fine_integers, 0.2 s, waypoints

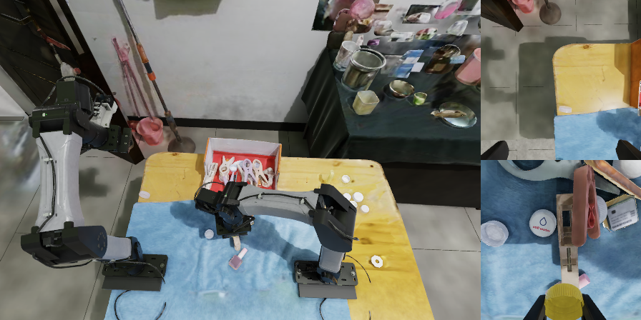R 98 -5 88, -2 -3 -100, 18 -98 2, 30. L 275 351 312, 46 -2 -89, -2 -100 1, 92. Camera -174 -13 923, 55 0 -83, 3 -100 3
9809,-527,8792,31030,2811,-350,3004,27521,35077,31197,30394,-302,7320,9200

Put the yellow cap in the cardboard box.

13097,-1761,8785,31156,3022,-186,2429,27516,35067,31211,30389,-305,7325,9200
